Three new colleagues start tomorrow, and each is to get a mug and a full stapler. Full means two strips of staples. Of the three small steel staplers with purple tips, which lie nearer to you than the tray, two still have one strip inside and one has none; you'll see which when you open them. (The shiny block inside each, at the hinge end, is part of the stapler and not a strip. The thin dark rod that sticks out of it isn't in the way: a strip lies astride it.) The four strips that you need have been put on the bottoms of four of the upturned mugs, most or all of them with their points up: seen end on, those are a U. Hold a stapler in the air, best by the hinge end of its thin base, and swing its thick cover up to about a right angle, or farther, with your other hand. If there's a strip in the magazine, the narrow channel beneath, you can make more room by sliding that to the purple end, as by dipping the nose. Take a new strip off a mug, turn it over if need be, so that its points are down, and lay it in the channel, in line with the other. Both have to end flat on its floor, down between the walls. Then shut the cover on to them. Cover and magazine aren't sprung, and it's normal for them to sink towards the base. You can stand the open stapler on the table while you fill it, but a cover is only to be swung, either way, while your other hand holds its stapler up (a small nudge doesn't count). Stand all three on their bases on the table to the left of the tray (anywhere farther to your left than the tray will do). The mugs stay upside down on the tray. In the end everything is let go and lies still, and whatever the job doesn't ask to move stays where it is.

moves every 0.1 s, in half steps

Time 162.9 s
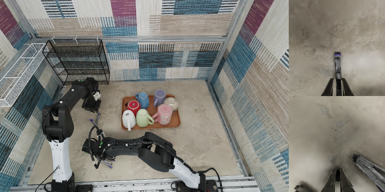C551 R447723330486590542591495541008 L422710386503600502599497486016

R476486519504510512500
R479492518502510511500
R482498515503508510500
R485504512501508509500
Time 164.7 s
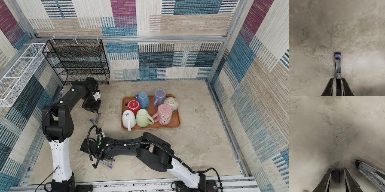C551 R445723332485588545593496538023 L422710386503600502599497486016

R496408492502494520500
R515400499502492520500
R528390510504492520500
R543382521507490523500 L505484491503498499506
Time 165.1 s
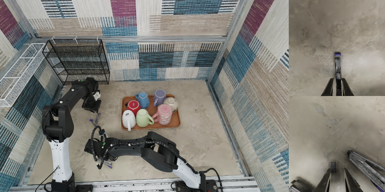C551 R452721329485590542591496541024 L422710386503600502599497486017

R546378531509490524500 L510470484507494498506
R545382535510492525500 L512458479510492497500
R546388531511490523500 L520436473516490497500
R548394527510490520500 L528426469521488495500
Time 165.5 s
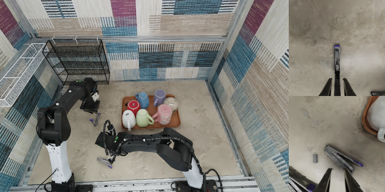C551 R464714332483589541590498543024 L423705381503600504599497490021

R550398526510488520500 L531426464523488495500
R552398527510488520500 L533432461525484494500
R555400525511488518500 L533440459525482494500
R549404523511488518500 L532450462525482496500
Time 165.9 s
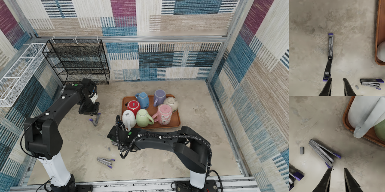C551 R476707335481589540589498546024 L428694371506599513600495495021

R530416519511490518500 L523464483520484496500
R525424515509490516500 L518476489520484498500
R523430514509492516500 L513486492518484498500
R525430513510492514500 L513490486517486500500
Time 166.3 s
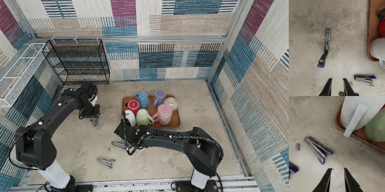C551 R482704336479589540587499548024 L431691365507598519600493500021

R523428514509494516500 L513484494520488498500
R515430512509494516500 L510482501519488500500
R514436509510494514500 L509484505517490500500
R514440509510494514500 L508488507515490501500
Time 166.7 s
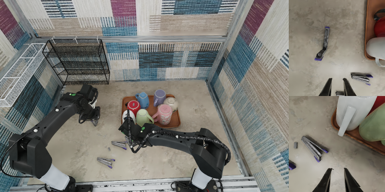C551 R486702337478589539587500550024 L433689361507597524600492503021

R514440509510496514500 L507490505515492501500
R513438511510496514500 L507490505515492501500
R509438510510496514500 L507488505515494501500
R504442508510496514500 L504488512513494500500
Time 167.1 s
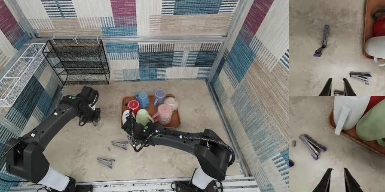C551 R488701338477589539586500551024 L434689359507596527600492505021

R500444506510498514500 L501492515510496501500
R498446506510498514500 L500494517510496501500
R498446506510498514500 L500496517508496501500
R497444508510498514500 L500496517508496501500
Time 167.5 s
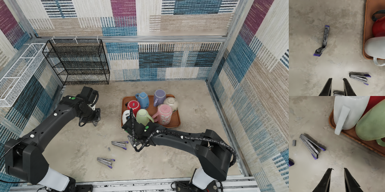C551 R489701338477589539586500551024 L434688359507596527599491506021

R497450508508498513500 L500494517508498501500
R498464506507500511500 L499494515508498503500
R497480503504500506500 L501496511
R495490502 L500498506
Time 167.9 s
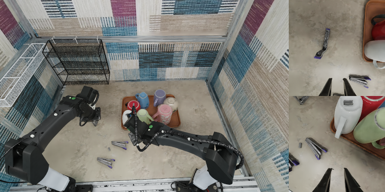C551 R489695339472586542586502552024 L434688361505595531599492507021

R495496502
R495496502
R495496502
R495496502
R497496503
R497496503
R497496503
R497496503
R497496503
R497496503
R525486508502498501500 L514506473508494496500
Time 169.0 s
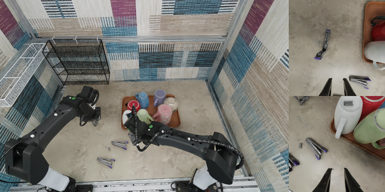C551 R489695339472586542586502552024 L434687362505595531599492507021

R552478514502496501500 L525510447515488494500
R571472514 L532510433521484495500
R584474508501492498500 L532510443526480492500
R585488498496488492500 L528522455527476490500
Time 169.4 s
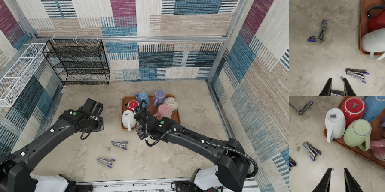C551 R498686344469582547586503551024 L439691348506592539599490510021

R584498495495486490500 L526534456525474490500
R584500495493486489500 L525542458520474490500
R582500496495484490500 L526544462520476490500
R580498496494484492500 L523548464518476489500
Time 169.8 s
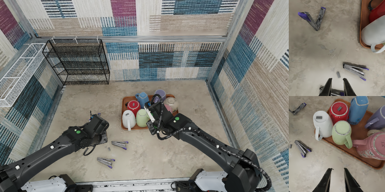C551 R509682348469582549585501552024 L443698339506589545598486515021

R557508488494486492500 L514534479516480491500
R530518481492486493500 L512534485513480494500
R508526475489488494500 L510536489512482496500
R502530475487490495500 L511544481507484498500
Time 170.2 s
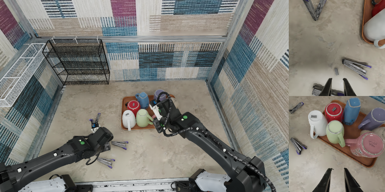C551 R516679349469581549584499555024 L446706332505587550596483520021

R502530477489492496500 L507542481504486499500
R503528480489494496500 L503530491504486499500
R503528480491496497500 L501528498501488503500
R503522484491498497500 L495528502497488508500
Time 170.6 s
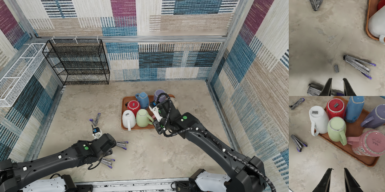C551 R517681347469583546582499557024 L447711330503586550595482525021

R502516488494498498500 L495530502495490509500
R501504496 L493526502495492509500
L496522501495494509500
L497520501495494509500
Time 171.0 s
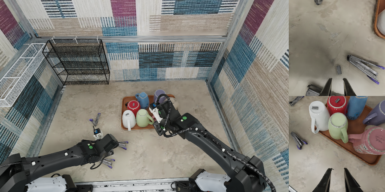C551 R517682346469584544582500557024 L447715329499588547595486528021

L497520501495494509500
L499512504497496508500
L500504506
L502498507
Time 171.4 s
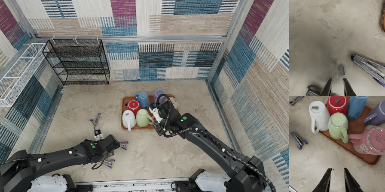C551 R517682346469584544582500557024 L446717329496589545595489530021

L502498507
L502498507
L500498506
L500498506
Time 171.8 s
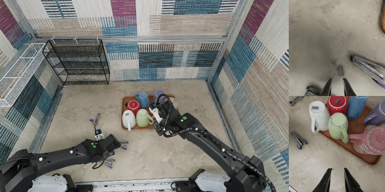C551 R517682346469584544582500557024 L446717329495589545595490530021

L499498504
hold
hold
hold
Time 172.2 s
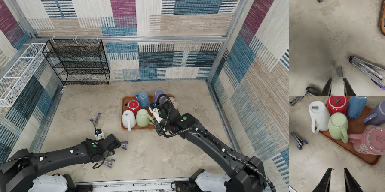C551 R517682346469584544582500557024 L447717330495589546595490531021

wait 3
L501506503498492499500
L506512506496486499500
L509518510494482500500
L509518510494482500500
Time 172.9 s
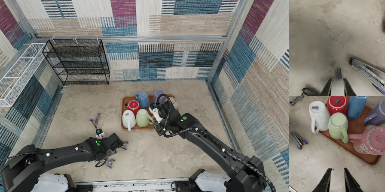C551 R517682346469584544582500557024 L448719331491590543593492536021

L507516509496482499500
L504512506499484497500
L501514504498488499500
L499514504497490501500
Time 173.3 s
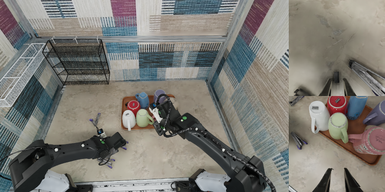C551 R517682346469584544582500557024 L448721332489590541591492542021

L499516504497494503500
L499510502
L499506502
hold
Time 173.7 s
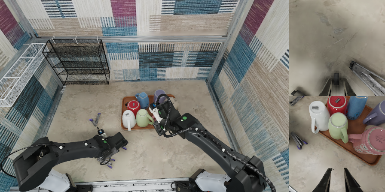C551 R517682346469584544582500557024 L449723332486591539590495544021

hold
hold
L497504501500498500495
L497508501497496501495
L497508501
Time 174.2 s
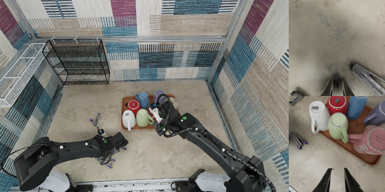C551 R517682346469584544582500557024 L449723332486591540589495544017

L500506500
L498506495497500501495
L498508495497500501495
L498508495496500501495
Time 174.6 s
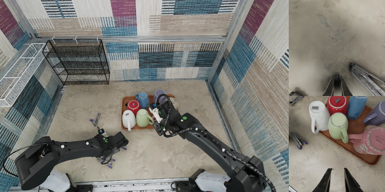C551 R517682346469584544582500557024 L449723333485591540589495545012

L498506495496500499495
L498506495496500499495
L500506494496500499495
L500506494496500499495
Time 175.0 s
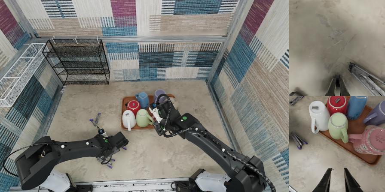C551 R517682346469584544582500557024 L449723333485590540589495545007

L500506494496500499495
L499506496496500499495
L499506496496500499508
L499506496
L498506493
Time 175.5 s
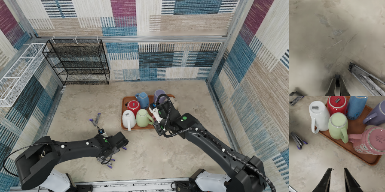C551 R517682346469584544582500557024 L449723333485590540589495545007

L498506493
L498506493
L498506493
L500506494
L499506496
L498506495
L500506494
L498506493
L498506493
L498506493
R480490497505492510500 L498490493502504494500
R459480496511482523500 L501474492506506489500
R444472489516472533500 L501460490510510484500
R438470483520464539500 L502446494514512484500
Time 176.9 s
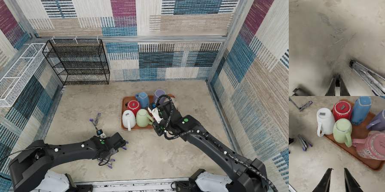C551 R513681346459579546578504563024 L449720331491590542589489543007

R433468479522460539505 L493440508506516489500
R429464480524456540500 L483444519492520497500
R432464483523458538500 L472444539484524503500
R436464482522462535500 L473434554484530503500
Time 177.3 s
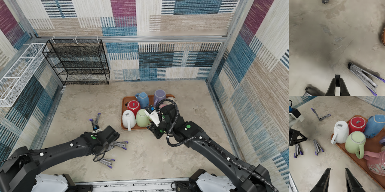C551 R505678343439566543565510576028 L445713335496592538591487540007

R443466482521464532500 L475430559487534502500
R447466482521466532500 L473438559486536504500
R450466480519468532500 L472448558485538507500
R452466481519468532500 L471452560485538507500
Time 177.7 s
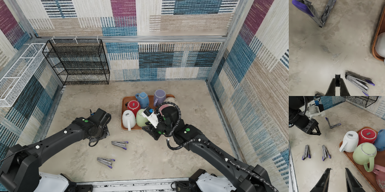C551 R499676341426555538552512584028 L440705347500595532594489531007

R461468484517474525500 L482460540490532505500
R461468484517474525500 L479464543492532506500
R462470483517474525500 L473466548490532505500
R458474479516470527500 L464462568490532505500
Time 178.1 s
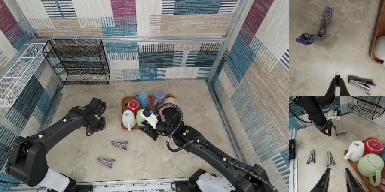C551 R495673340418545535544511589028 L437702353503597526597492522007

R464482481512476521500 L473466554494528504500
R462482481513474524500 L476474551494530504500
R461482478513472524500 L473480552492532506500
R458482475514470526500 L463480570489532507500
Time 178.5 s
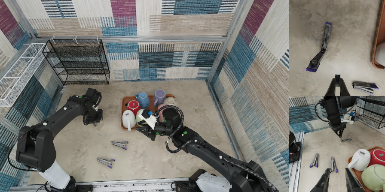C551 R490671339410534528532509594028 L432700365504598519599494510007

R463484479512474521500 L468480557494526506500
R465480479514476522500 L472488552494526506500
R465476479515476524500 L473494552494528506500
R461478478517474525500 L466500569492528506500
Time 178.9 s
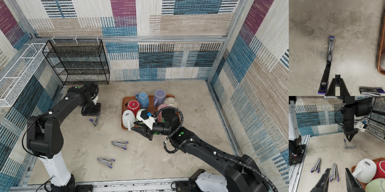C551 R487669338406525522524506597028 L428701374504599515600495502007

R467482480512476521500 L467500558494524504500
R465486479509476522500 L477520535490520505500
R465492477507474522500 L488534511488516504500
R464500475504474520500 L494542506486514504500
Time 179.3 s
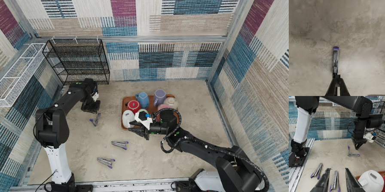C551 R482668337402515514514501599028 L424706382504599509600496494007

R474498476501480515500 L494526506490510503500
R484492480502486511500 L494516506494506504500
R491490482502490507500 L494508504497504503500
R494498487499492504500 L496508501497504503500
